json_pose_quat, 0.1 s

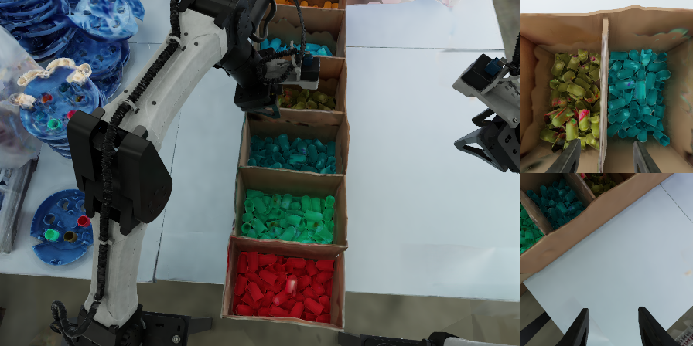R 339 -272 284, 34 38 -86, 81 -59 6, 46. L 431 28 188, -1 -44 -90, -100 2 0, 47. Camera 60 -3 784, 35 7 -93, 10 -99 -4
{"right": {"position": [0.339, -0.272, 0.284], "rotation": [0.093, -0.855, -0.446, -0.249], "gripper": 0.046}, "left": {"position": [0.431, 0.028, 0.188], "rotation": [0.161, 0.681, -0.697, 0.158], "gripper": 0.047}}

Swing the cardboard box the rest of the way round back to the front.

{"right": {"position": [0.330, -0.263, 0.276], "rotation": [0.132, -0.856, -0.441, -0.236], "gripper": 0.047}, "left": {"position": [0.428, 0.028, 0.189], "rotation": [0.167, 0.680, -0.697, 0.153]}}
